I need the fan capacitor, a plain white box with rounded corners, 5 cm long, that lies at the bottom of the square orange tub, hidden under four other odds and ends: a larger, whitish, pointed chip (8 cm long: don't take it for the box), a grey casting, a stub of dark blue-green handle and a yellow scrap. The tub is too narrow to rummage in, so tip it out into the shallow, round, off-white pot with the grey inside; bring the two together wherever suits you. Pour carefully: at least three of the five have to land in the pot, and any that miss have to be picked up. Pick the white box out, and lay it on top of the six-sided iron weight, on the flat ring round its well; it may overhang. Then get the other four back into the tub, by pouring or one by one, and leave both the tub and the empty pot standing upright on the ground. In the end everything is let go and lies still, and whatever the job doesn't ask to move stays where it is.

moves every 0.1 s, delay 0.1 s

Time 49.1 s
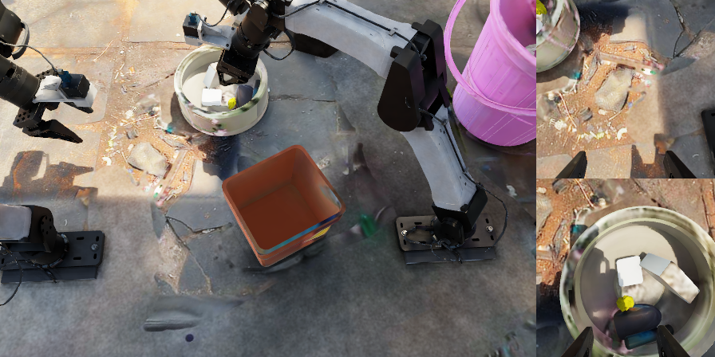C567 R479661383458590510523500597052 L416652343548587494487500401062

R495519505498497500500
R495517505498497500500
R495515505498498501500
R495514504498498501500
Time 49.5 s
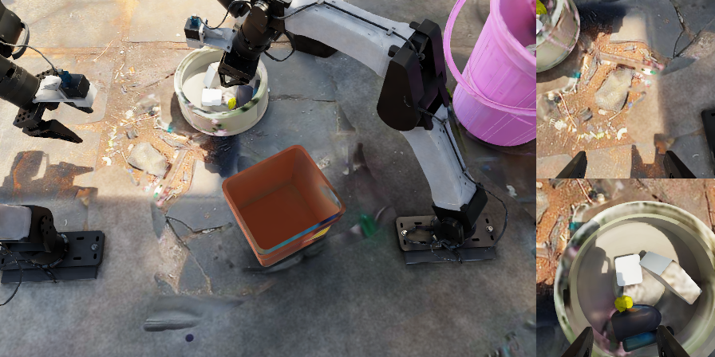C567 R479663383458590509521500598052 L416652343548587494487500401062

R496512504
R497507504
R498500502
R498496501
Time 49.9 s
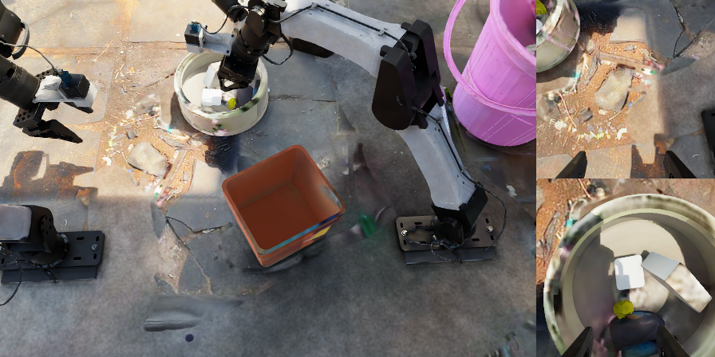C567 R478667384458590507520502598052 L416652343548587494487500401062

R499496501
R500497500
R500498500
hold
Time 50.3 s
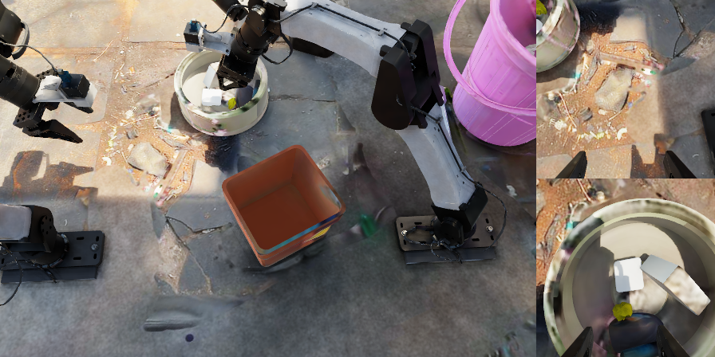C567 R478666384457590507520502598052 L416652343548587494487500401062

R501498500
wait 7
R495512502
R490526505
R490526505
R488538505499500500500
R489542503
R489541502
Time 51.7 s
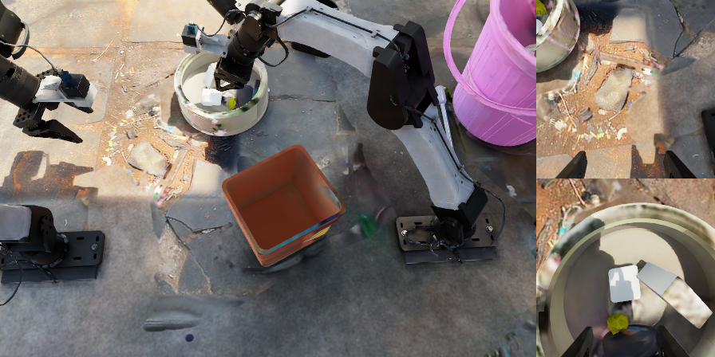C567 R475671387455589509520501598052 L416652343548587494487500401062

R490540500
R491537499
R493533498
R495528497
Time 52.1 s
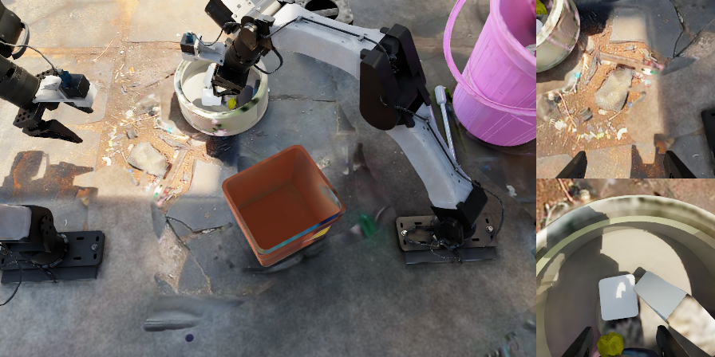C567 R472679388455589509520500598052 L416652343548587494487500401062

R496527496
R496527496
R496529495
R497529494498500498500
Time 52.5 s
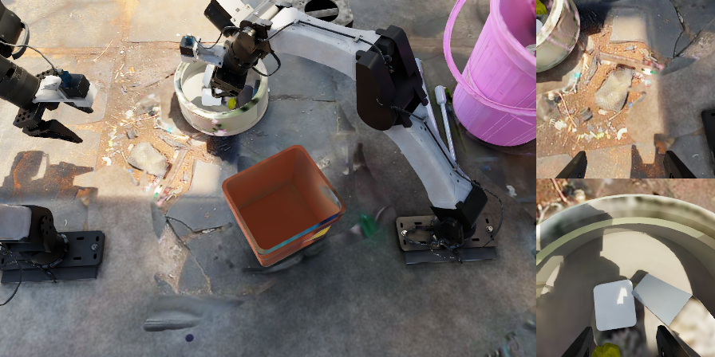C567 R471681389454588509520500598052 L416652343548587494487500401062

R497529494498500498500
R496527493498500498500
R496523494
R497522493498500498500
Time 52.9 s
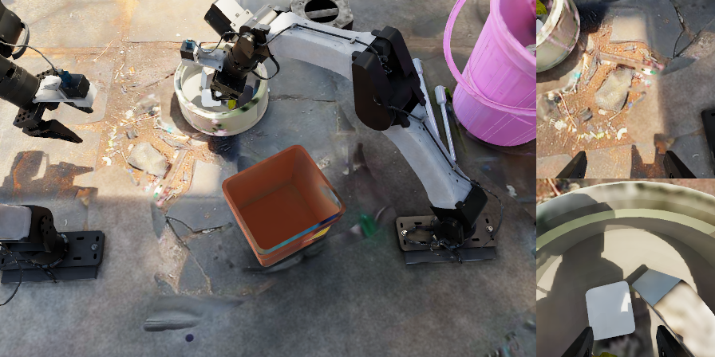C567 R471683389454588510520500598052 L416652343548587494487500401062

R498521493497500498500
R498521492497500498500
R498521492497500497500
R498520492497500497500
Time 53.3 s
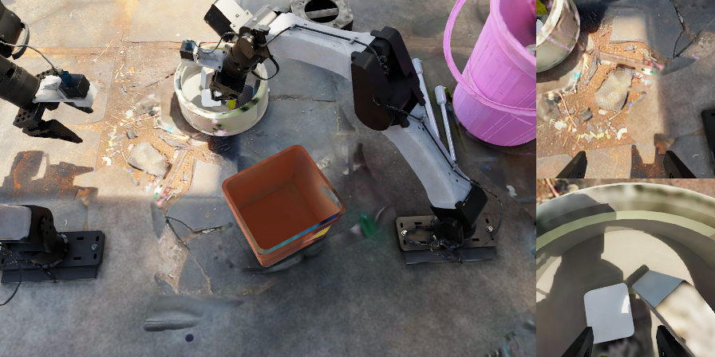C567 R471684390454588510520500598052 L416652343548587494487500401062

R499518492497500498500
R500514494
R500514494
R501514494498500497500
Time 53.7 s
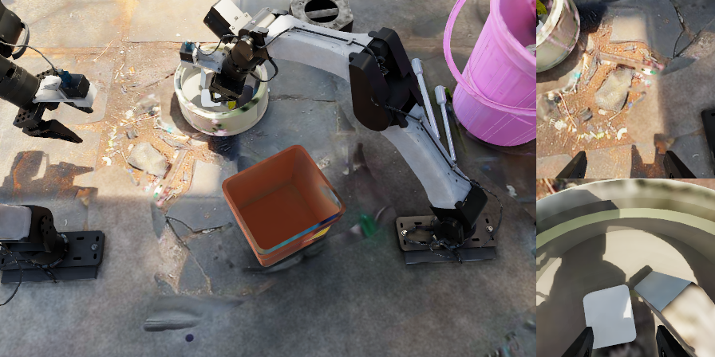C567 R470685389454588509521501598052 L416652343548587494487500401062

R501514494499500497500
R501513494499500497500
R501513494499499497500
R501513494499499497500
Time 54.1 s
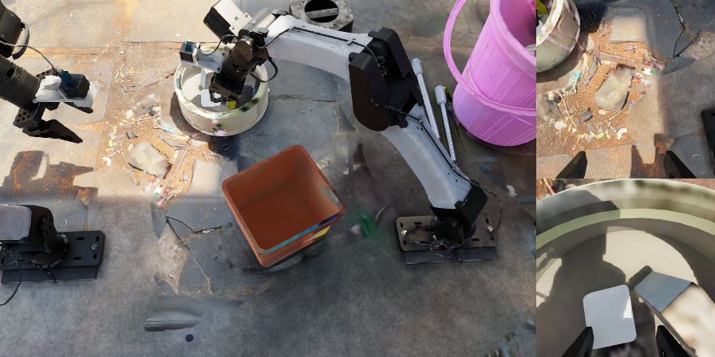C567 R470685389453588509521501598052 L416652343548587494487500401062

R501513494499499497500
R502513494499499497500
R502513494499499497500
R502513494499499497500
R501506495499499497500
R501498497499499497500
R503495491499499497500
R505493486499499497500
R506493485499499497500
R506493487499499497500
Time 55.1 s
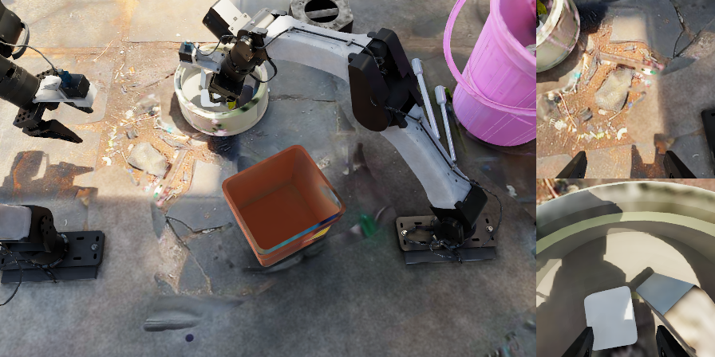C567 R470685388453588509521501598052 L416652343548587494487500401062

R507493489499499496500
R507495495500500497500
R505493505
R504493508
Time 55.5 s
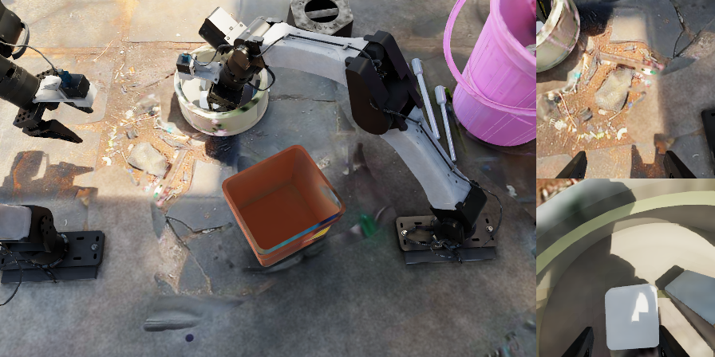C567 R470688383456590505519503598052 L416652343548587494487500401062

R502493509
R501493510503502501500
R500495510503502501500
R500498509
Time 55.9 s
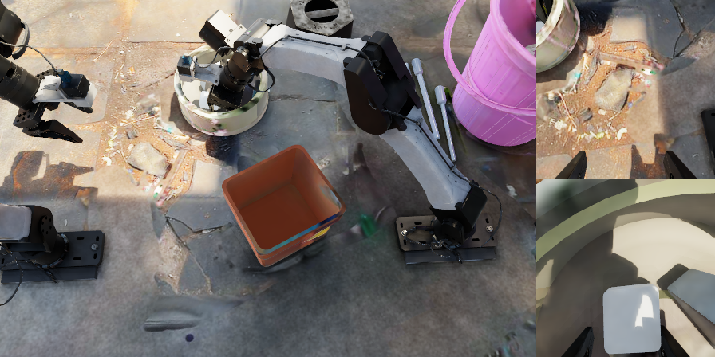C567 R469689383456590505519503598052 L416652343548587494487500401062

R501498509
R502498508
R503498507
R504498507
